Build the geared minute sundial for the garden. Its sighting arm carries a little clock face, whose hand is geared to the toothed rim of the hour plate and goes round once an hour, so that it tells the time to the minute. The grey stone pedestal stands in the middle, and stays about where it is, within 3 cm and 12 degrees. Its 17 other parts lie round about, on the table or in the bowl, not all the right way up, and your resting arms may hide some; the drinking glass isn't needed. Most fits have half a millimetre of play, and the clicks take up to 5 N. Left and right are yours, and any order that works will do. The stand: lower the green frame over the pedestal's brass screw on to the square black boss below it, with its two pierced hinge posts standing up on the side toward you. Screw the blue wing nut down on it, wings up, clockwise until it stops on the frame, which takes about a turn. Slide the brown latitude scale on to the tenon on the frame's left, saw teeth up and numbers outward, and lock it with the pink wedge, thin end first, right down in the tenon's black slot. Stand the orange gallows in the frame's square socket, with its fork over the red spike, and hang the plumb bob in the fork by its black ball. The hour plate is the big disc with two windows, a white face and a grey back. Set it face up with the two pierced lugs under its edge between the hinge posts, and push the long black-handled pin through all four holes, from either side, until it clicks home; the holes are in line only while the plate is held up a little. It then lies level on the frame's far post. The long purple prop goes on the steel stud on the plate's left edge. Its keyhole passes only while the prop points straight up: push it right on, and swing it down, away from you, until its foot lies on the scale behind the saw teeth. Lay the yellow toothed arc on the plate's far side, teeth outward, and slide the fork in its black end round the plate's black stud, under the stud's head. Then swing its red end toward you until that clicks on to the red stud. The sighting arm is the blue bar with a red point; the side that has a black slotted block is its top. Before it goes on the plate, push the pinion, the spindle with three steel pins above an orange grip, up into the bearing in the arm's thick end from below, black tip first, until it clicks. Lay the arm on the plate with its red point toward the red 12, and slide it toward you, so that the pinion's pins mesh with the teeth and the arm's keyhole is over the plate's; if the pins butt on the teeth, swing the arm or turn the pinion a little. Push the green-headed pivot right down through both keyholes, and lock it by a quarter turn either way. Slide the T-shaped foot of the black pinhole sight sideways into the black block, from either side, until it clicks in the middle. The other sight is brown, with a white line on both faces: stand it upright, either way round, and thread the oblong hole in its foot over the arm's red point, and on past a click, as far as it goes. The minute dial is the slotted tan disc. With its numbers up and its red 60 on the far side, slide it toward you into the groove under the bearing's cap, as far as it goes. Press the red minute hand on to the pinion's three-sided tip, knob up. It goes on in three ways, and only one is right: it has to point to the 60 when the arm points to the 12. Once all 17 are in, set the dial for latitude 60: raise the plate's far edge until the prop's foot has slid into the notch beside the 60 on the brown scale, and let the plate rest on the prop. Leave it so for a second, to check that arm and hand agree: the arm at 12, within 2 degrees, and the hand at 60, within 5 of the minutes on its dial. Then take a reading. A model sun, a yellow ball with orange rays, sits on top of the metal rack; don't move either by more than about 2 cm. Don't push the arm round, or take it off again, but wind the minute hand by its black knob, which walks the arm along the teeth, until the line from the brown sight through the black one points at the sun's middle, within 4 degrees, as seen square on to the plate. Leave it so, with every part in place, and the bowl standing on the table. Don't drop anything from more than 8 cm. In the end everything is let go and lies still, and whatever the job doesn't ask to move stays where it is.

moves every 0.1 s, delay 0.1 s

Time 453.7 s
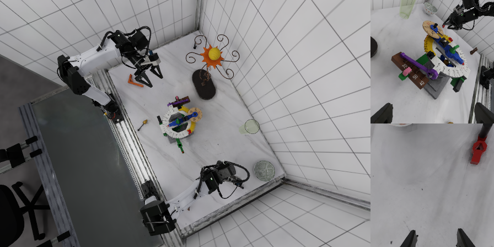C580 R560730223553585499461524411045 L465687336564542436456452424090

R519501460477522492500
R520501460476521492500
R520499461476520492500
R514495469482516493500
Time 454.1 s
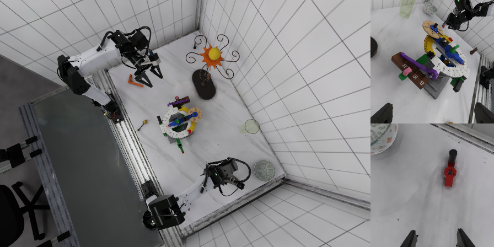C580 R566735214556579473448507415045 L465687336564542436456452424090

R512495471486515494500
R511495473489513495500
R512497476490513496500
R510499476491512497500
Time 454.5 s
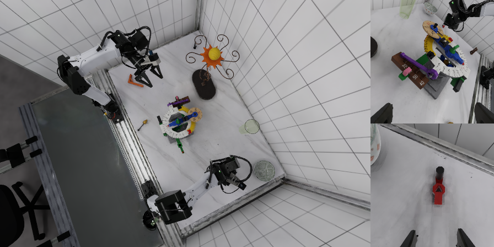C580 R569737210555574461441501419045 L465687336564542436456452424090

R507498478492511497500
R504494482493509497500
R503493488496506497500
R504493492498503498500
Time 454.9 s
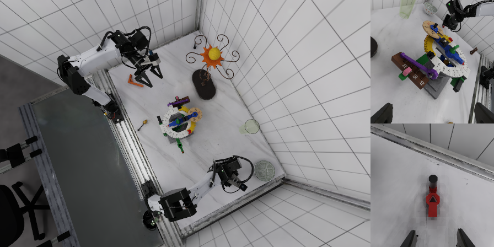C580 R571738207554572456438498422045 L465687336564542436456452424090

R506494495499502498500
R507495497500501498500
R507496498
R507495499500500498500
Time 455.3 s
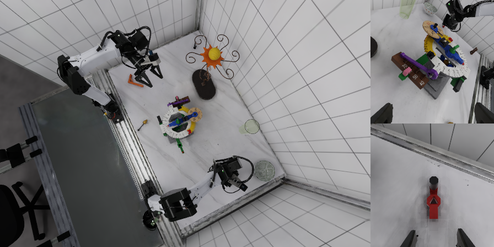C580 R572739208554572456438499422045 L465687336564542436456452424090

R506494497
R505493496
R503494495
R503494495
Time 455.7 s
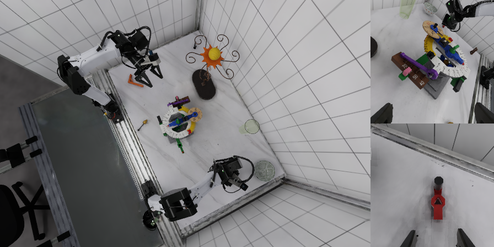C580 R573739208556572458439500421045 L465687336564542436456452424090

R502494495
R502494494
R502494494
R502494494
R502494495
R502494494
R502494495
R502494495
R501494496
R501494496
R501494496
R502494496
R501494496
R501495496
R501495495
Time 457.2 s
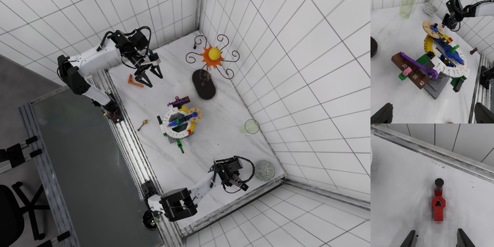C580 R573739208556571457439501421045 L465687336564542436456452424090

R501496496
R501496496
R500495496
R500496496
R500496496
R500495496
R505499493
R510503490498502498500
R514507488
R514510489499501498500
R513509492
R511504496
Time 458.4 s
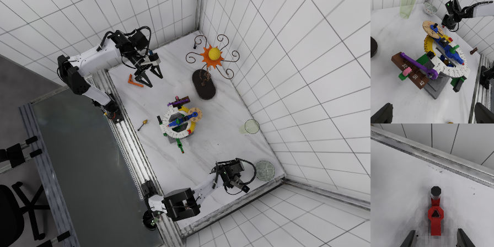C580 R576742204555571456438500422045 L465687336564542436456452424090

R509503497
R508504497501500499500
R508504496
R507504495
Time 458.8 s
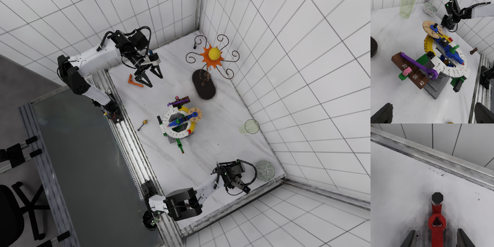C580 R578744203556571456438501422045 L465687336564542436456452424090

R506503496500500500500
R505503497
R504501498
R504500498
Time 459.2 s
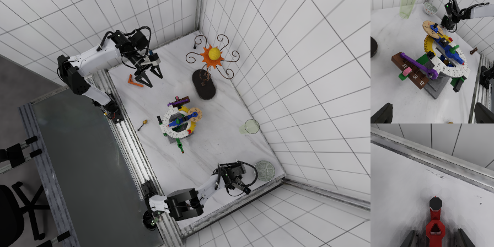C580 R579745202555571457438500422045 L465687336564542436456452424090

R503500499
R503499499
R502499499
R502500499
R502500499
R502500499
R502500499
R502500499
R502499499
R502499499
R502499499
R502499499
R502499499
R502499499
R502499499
R502499499
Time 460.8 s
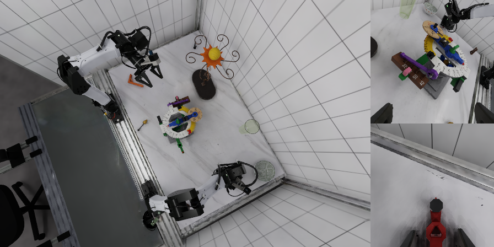C580 R579745202556571457438501422045 L465687336564542436456452424090

hold
hold
hold
R500500500499501500460
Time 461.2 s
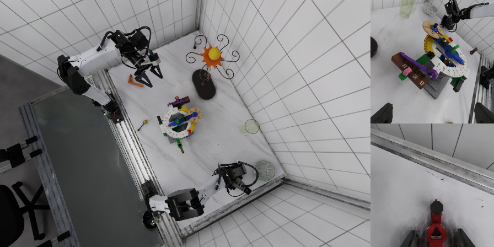C580 R579745202556571457438501422045 L465687336564542436456452424090

R500500500499501500460
R499500500499501501477
R498500499499501501481
R497500499499501501481
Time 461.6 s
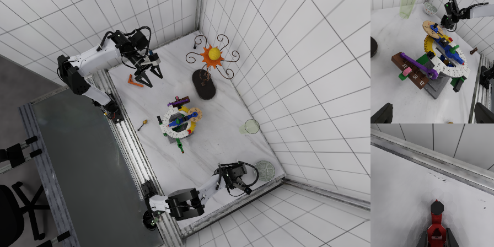C580 R580745202556571457438501422020 L465687336564542436456452424090

R497500499499501501481
R497500499
R497500499
R496501499
R496501498
R496501498
R496501499
R496501499
R496501498
R496501498
R496501499
R496501498
R496501498
R496501499
R496501498
R496501498
R496501498
R496501499
R496501499
R496501498
R497501499
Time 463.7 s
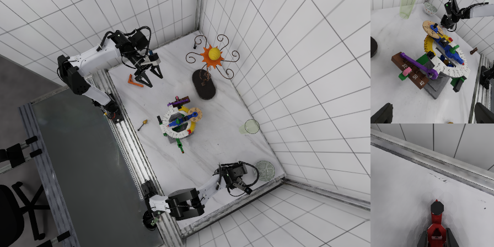C580 R580745202556571457438501422020 L465687336564542436456452424090

R497501499
R497500499
R497501499
R497501499
R497500499
R497485499
R497470499500500501490
R488467510499496501490
R478466521499493501490
R473469526499491501490
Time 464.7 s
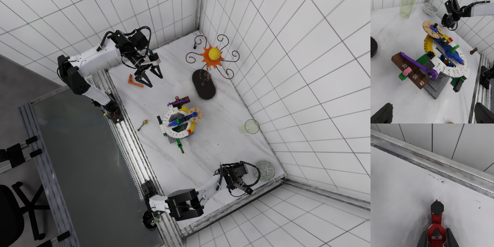C580 R579741203555572457439499421020 L465687336564542436456452424090

R466464538499488500490
R462459541500487499490
R462460538500488499490
R465461533500489499490
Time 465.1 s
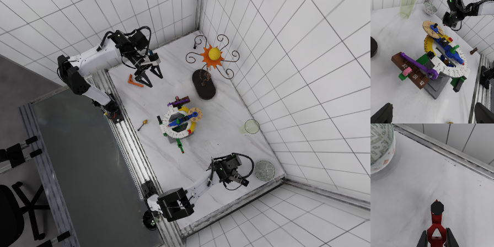C580 R569731218561571465451499413020 L465687336564542436456452424090

R469468526499492499490
R466468529499491499490
R463463535500490498490
R463461536500490497490
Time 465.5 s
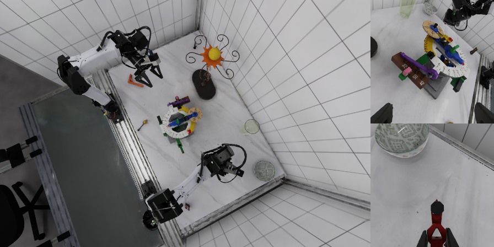C580 R561723230565571473462500407020 L465687336564542436456452424090

R466461532501492496490
R472464526501493496490
R474466523501494496490
R473465524501493497490
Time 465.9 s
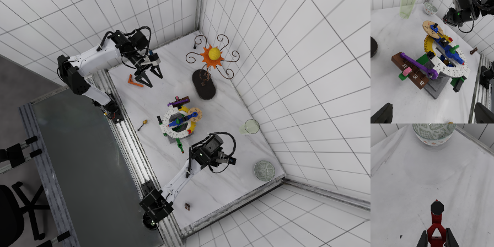C580 R552717242568571482474500403020 L465687336564542436456452424090

R473464525501493496490
R472463526501493496490
R472464525501493496490
R472465524501493497490
